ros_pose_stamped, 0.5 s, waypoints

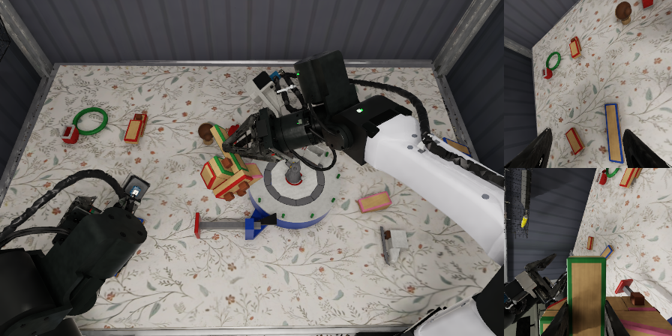R 310 24 232, 1 89 -45, 30 -43 -85, 31. L 209 224 190, 77 12 -63, -31 -79 -53, 68. Camera 3 4 709, 49 -2 -87, -1 -100 2
right_pose: {position: {x: 0.3097, y: 0.0236, z: 0.2319}, orientation: {x: -0.841, y: -0.126, z: -0.081, w: 0.520}}
right_gripper: {position: 0.0309}
left_pose: {position: {x: 0.2093, y: 0.2242, z: 0.1903}, orientation: {x: -0.862, y: 0.266, z: -0.388, w: 0.189}}
left_gripper: {position: 0.0678}

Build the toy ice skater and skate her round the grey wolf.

right_pose: {position: {x: 0.3367, y: 0.0097, z: 0.2320}, orientation: {x: -0.850, y: -0.005, z: 0.025, w: 0.527}}
right_gripper: {position: 0.0000}
left_pose: {position: {x: 0.1957, y: 0.2876, z: 0.1353}, orientation: {x: -0.928, y: 0.181, z: -0.277, w: 0.172}}
left_gripper: {position: 0.0677}
